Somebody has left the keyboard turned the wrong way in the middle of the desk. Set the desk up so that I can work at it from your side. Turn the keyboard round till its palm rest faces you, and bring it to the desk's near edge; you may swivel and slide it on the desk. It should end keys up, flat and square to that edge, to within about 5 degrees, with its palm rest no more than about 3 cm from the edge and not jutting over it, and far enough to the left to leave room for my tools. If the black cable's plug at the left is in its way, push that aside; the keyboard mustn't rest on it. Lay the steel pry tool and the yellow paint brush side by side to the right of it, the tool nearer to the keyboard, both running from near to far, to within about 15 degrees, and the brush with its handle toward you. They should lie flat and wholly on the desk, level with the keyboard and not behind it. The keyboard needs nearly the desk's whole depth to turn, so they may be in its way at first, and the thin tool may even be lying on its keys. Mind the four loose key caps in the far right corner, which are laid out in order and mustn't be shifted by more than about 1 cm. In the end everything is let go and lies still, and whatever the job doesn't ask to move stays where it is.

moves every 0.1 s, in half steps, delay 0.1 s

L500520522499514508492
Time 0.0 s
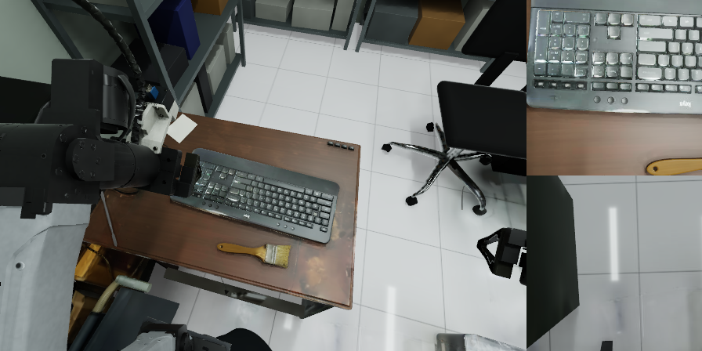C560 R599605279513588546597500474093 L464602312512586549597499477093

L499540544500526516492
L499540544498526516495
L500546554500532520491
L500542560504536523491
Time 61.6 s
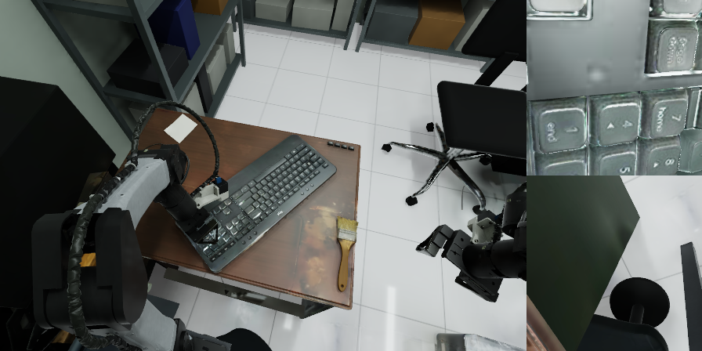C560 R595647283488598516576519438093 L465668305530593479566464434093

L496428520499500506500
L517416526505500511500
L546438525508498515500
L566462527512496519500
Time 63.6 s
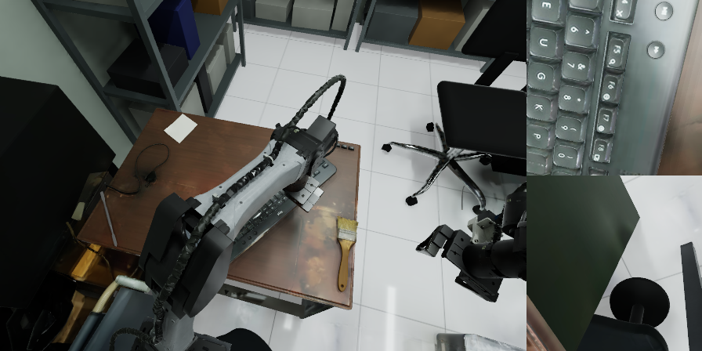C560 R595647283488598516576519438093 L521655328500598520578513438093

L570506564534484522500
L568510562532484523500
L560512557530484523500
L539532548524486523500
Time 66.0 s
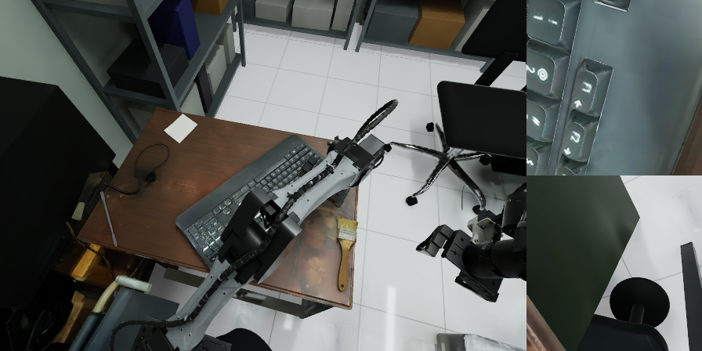C560 R595647283488598516576519438093 L538670340480591536578537451093

L501502506
hold
hold
L502498496
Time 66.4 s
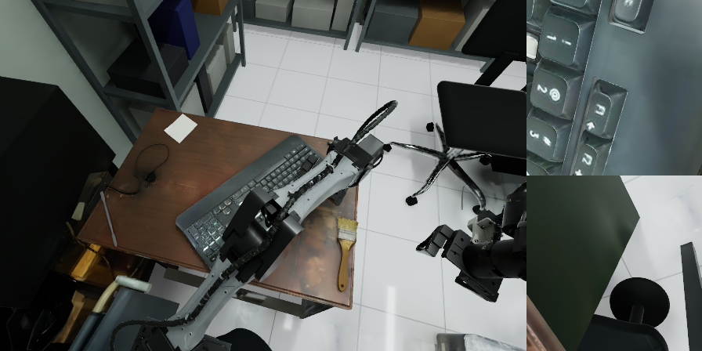C560 R595647283488598516576519438093 L538670342479590538578539451093

L502498496
L502498496
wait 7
L491498511498512500500
L482496522496524502500
L479496528494532503500
L480488532494536501500
L481478530498526502500
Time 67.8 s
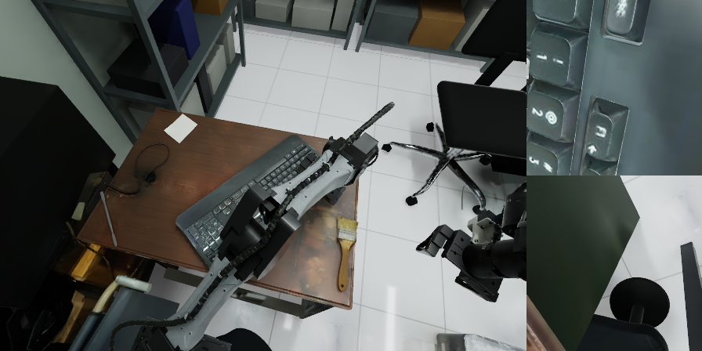C560 R595647283488598516576519438093 L536672344480591538572540443093

L482474520500516502500
L478470520504506502500
L473462523510500503500
L462460536512494503500
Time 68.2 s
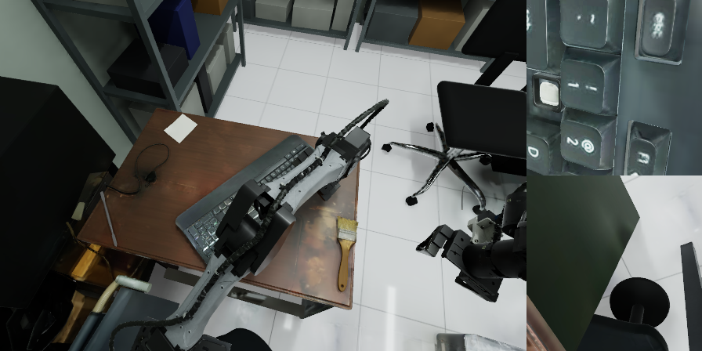C560 R595647283488598516576519438093 L534672347482591538565540436093

L451458547515490506500
L441458560516486504500
L434460573518484502500
L431462577518484502500
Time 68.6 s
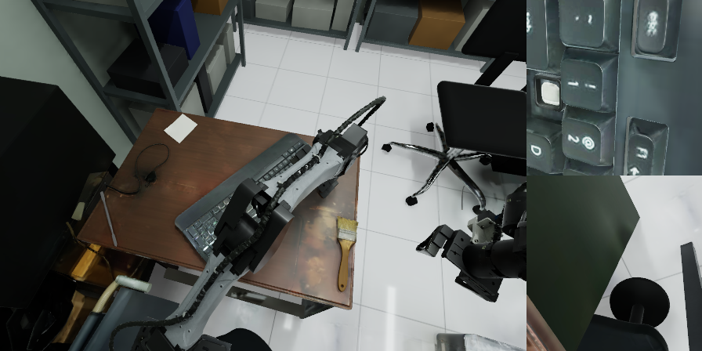C560 R595647283488598516576519438093 L532671350482590539566541437093

L429472577516484504500
L430478575516484504500
L432484575514484503500
L430494571514484503500
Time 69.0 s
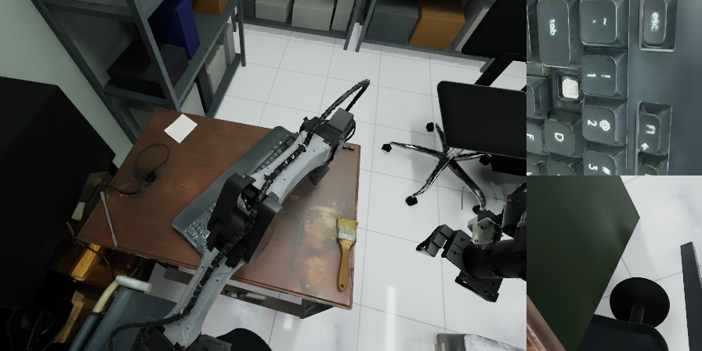C560 R595647283488598516576519438093 L526667359482589542571541443093

L428496571514486503500
L424498570516484504500
L418498574516484504500
L410500575516482504500
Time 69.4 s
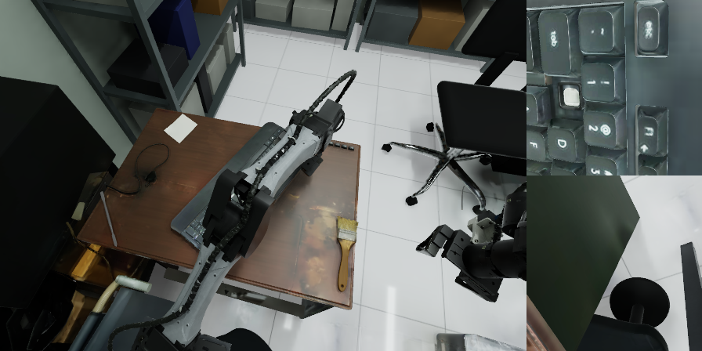C560 R595647283488598516576519438093 L521667365484589543574540446093

L408502573515482506500
L440506550512488503500
L464508538510492501500
L485510525508494499500
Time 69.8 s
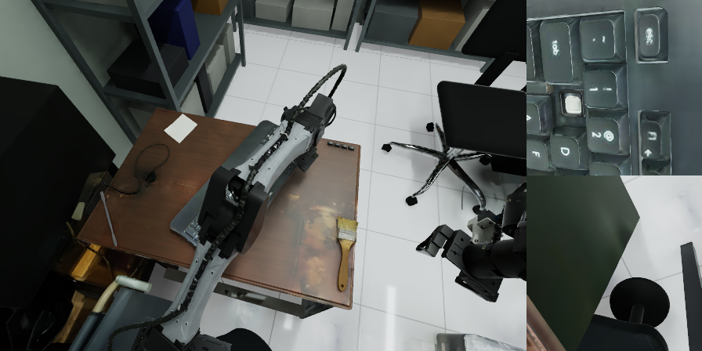C560 R595647283488598516576519438093 L520667366486589543574538445093

L507512509504498496500
L511482507506498497500
L515452506509498495500
L490434485505496487500
L458432461498494482500
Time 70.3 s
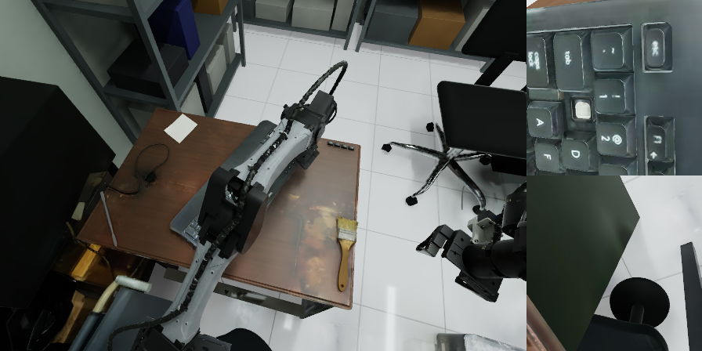C560 R595647283488598516576519438093 L521663368488588545575538446093

L432452438488494479500
L429448450491492471500
L428456460493492469500
L456472475497496476500
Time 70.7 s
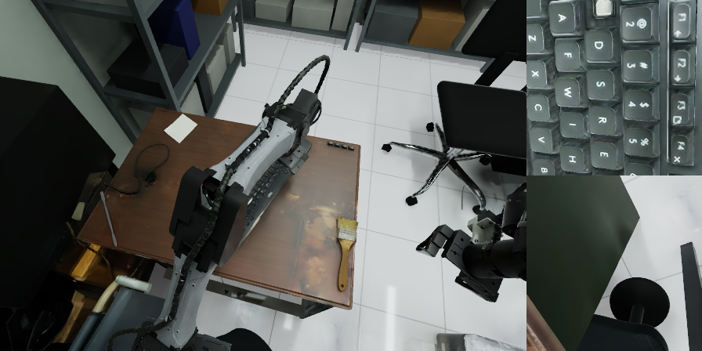C560 R595647283488598516576519438093 L508658357492593537580528446093

L463482470492498477500
L462486464491500475500
L445486448485498472500
L456478463490498477500
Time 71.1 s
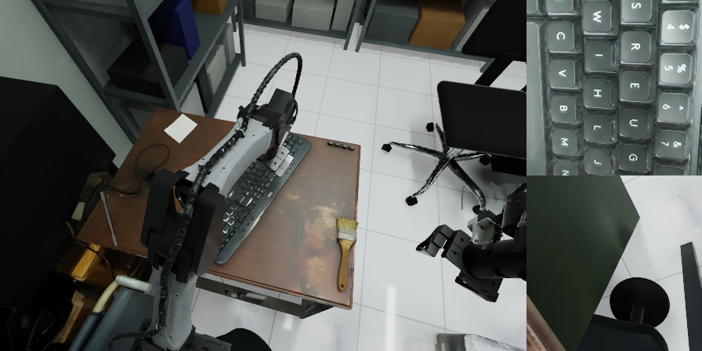C560 R595647283488598516576519438093 L500659351499596529583518447093

L455472465492498477500
L457480455488500477500
L444488438482500476500
L457486453488500481500
